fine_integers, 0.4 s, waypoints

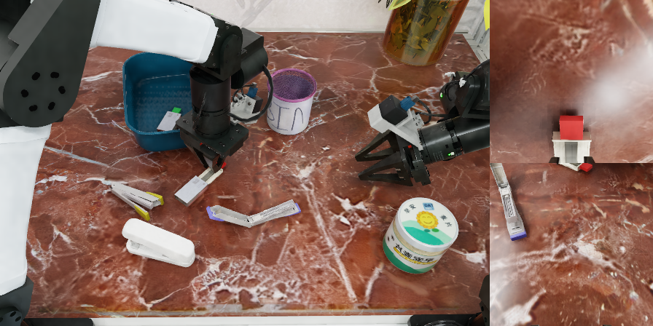R 276 -192 49, 5 85 -53, 100 -6 0, 38. L 297 61 28, -2 2 -100, -64 -77 0, 15. Camera -164 24 571, 65 -2 -76, -1 -100 2
27565,-19169,4944,-16611,-15635,-9190,3766,29668,6123,2768,-29441,10649,374,1469

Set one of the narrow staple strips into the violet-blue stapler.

27559,-19175,4943,-16601,-15648,-9195,3764,29595,6167,1780,-29444,10666,325,1390
